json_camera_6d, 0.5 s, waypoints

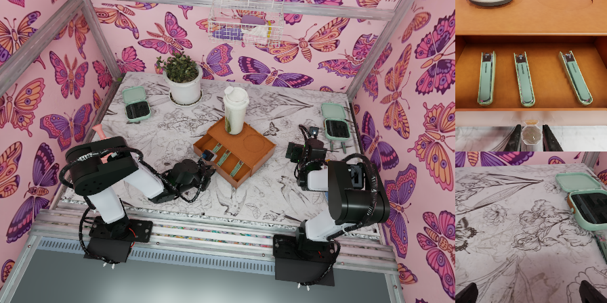R 301 -20 944, 21 -46 86, 97 18 -14, 91. L -61 68 919, 58 -25 77, 72 60 -35, 19. Camera 851, 3 -53 -85
{"right": {"position": [0.301, -0.020, 0.944], "rotation": [0.092, -0.868, -0.489, 0.973, 0.184, -0.142], "gripper": 0.091}, "left": {"position": [-0.061, 0.068, 0.919], "rotation": [0.374, -0.762, -0.528, 0.722, 0.597, -0.350], "gripper": 0.019}}

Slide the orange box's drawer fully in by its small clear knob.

{"right": {"position": [0.301, -0.020, 0.944], "rotation": [0.092, -0.867, -0.489, 0.973, 0.184, -0.142], "gripper": 0.091}, "left": {"position": [-0.026, 0.036, 0.941], "rotation": [0.375, -0.765, -0.524, 0.725, 0.594, -0.348], "gripper": 0.014}}
